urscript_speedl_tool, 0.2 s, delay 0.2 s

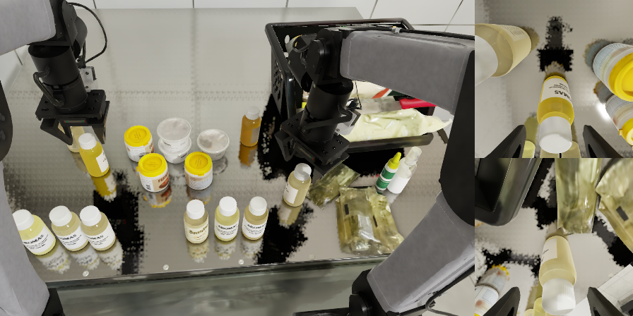R 153 479 386, -1 100 0, 65 0 -76, 66. L -259 482 438, 0 100 -1, 100 0 10, 57. Camera 580, 5 77 64, 100 -6 0

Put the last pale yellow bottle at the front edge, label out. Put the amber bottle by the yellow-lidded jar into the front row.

speedl(in_tool([0.001, -0.001, 0.001, 0.00, 0.00, 0.00]), a=5) # right
rq_move(71) # right
speedl(in_tool([0.003, -0.002, -0.003, 0.00, 0.00, 0.00]), a=5) # left
rq_move(95) # left
